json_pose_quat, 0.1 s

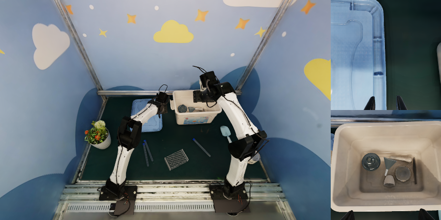R 456 -170 300, 60 5 -80, 5 -100 -2, 69. L 533 77 89, 56 -4 -83, 5 -100 8, 24. Camera -119 50 884, 64 -1 -77, -1 -100 0
{"right": {"position": [0.456, -0.170, 0.300], "rotation": [0.018, -0.947, -0.022, -0.319], "gripper": 0.069}, "left": {"position": [0.533, 0.077, 0.089], "rotation": [0.032, 0.955, 0.034, 0.292], "gripper": 0.024}}

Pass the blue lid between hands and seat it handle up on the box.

{"right": {"position": [0.454, -0.170, 0.288], "rotation": [0.010, -0.953, -0.024, -0.302], "gripper": 0.070}, "left": {"position": [0.528, 0.077, 0.080], "rotation": [0.028, 0.960, 0.033, 0.276]}}
